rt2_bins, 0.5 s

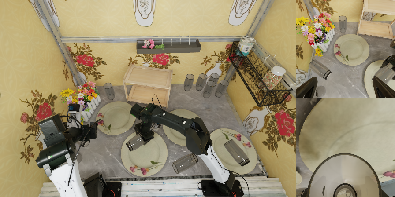R 248 103 67, -19 24 -95, -82 -57 2, 65. L 205 336 321, 79 -3 -61, -4 -100 1, 91. Camera -125 61 887, 64 0 -77, -2 -100 -1

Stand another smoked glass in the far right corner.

0 130 126 129 127 127 129 188 128 128 128 128 128 128 0
